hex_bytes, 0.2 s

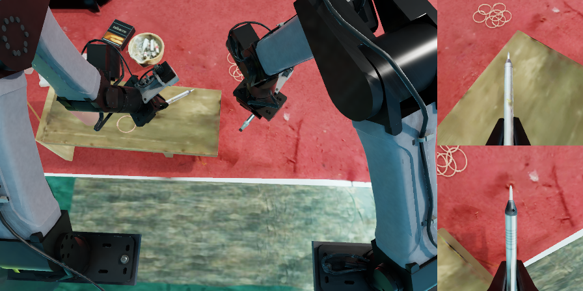R 82 688 305, 6 99 9, 77 1 -63, 12. L -153 691 324, 51 80 31, 52 0 -86, 11. Camera 848, -2 96 30, 100 2 0

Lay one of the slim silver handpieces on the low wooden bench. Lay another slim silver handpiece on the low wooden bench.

800800800800800800FFF7A87F986F80C80B809FFF
